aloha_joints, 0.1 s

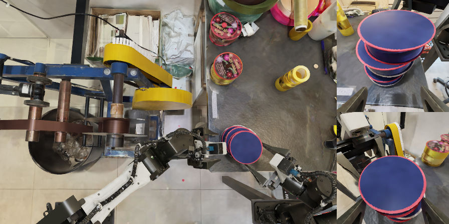R joints 12 27 19 -18 -34 -15, 201 -210 131, 61 71 -36, 76 -65 -1, 77. L joints -53 106 61 15 31 17, 229 -99 88, 4 -90 -44, -100 -3 -1, 75. Camera 233 53 843, 14 0 -99, -1 -100 0
[-0.931, 1.850, 1.062, 0.255, 0.536, 0.305, 0.80, 0.210, 0.463, 0.335, -0.322, -0.601, -0.261, 0.82]

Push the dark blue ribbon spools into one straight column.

[-0.945, 1.866, 1.125, 0.214, 0.497, 0.273, 0.79, 0.244, 0.519, 0.339, -0.267, -0.534, -0.242, 0.82]
